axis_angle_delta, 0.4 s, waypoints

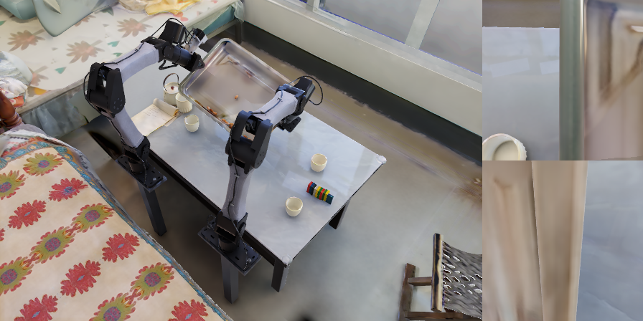R 409 -86 166, 24 48 -85, 17 -88 -45, 10. L 389 282 250, 75 -6 -66, -4 -100 4, 10. Camera -387 -638 1106, 47 43 -77, 68 -74 0

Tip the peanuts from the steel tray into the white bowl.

right position: 5.4 4.1 2.1; rotation: 0.64 -0.73 -0.23 9.6; gripper: 0.0
left position: 5.1 3.3 5.7; rotation: 0.60 -0.78 -0.16 10.2; gripper: 0.0
